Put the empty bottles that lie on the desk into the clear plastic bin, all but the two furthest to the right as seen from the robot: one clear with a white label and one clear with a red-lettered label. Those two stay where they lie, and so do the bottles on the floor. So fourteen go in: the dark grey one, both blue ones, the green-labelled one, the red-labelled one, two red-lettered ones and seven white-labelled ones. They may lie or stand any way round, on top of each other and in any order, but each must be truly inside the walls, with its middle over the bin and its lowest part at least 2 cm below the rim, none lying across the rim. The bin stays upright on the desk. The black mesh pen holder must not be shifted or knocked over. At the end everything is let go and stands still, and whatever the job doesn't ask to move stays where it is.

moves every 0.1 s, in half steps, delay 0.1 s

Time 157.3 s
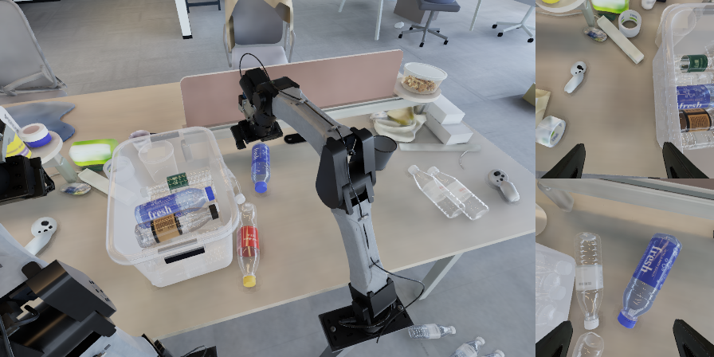C548 R489643411480591536593505537091 L390598329483584552595499532070

R524602571499580489500
R516556547505554491500
R511528531506532494500
R508520520504518493500
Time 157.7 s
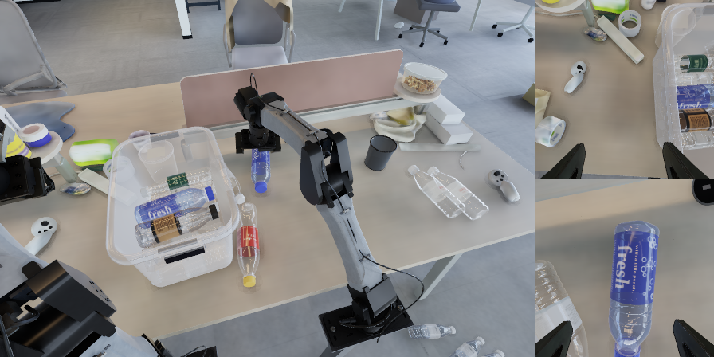C548 R491653418494592538600503509091 L390598329483584552595499532070

R503522516504512493500
R502528513502508492500
R503532511501506492500
R503528511500504494500
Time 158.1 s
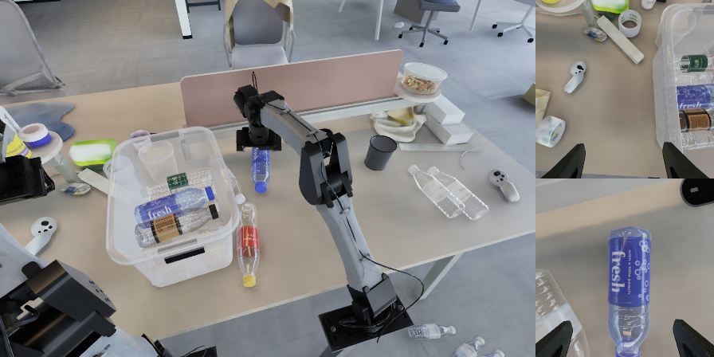C548 R492653419496592540600502504091 L390598329483584552595499532070

R502518507
R501506504
R499496504
R497496501
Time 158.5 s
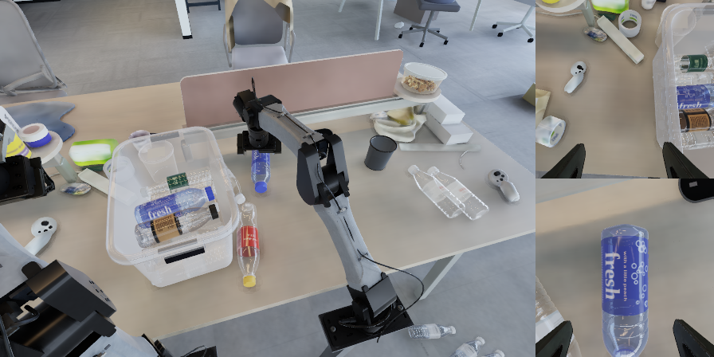C548 R492657420500592539600499503091 L390598329483584552595499532070

R497496501
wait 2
R499522502
R499548502
R505582491
